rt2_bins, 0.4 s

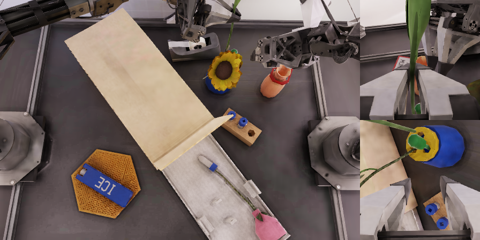R 177 -195 213, 30 53 -79, 24 -85 -47, 31. L 232 -119 292, -13 -94 -30, -99 14 -2, 4. Camera -148 -5 773, 30 0 -95, 1 -100 1

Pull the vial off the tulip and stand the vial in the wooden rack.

0 136 126 139 111 100 155 131 128 128 122 130 130 128 255
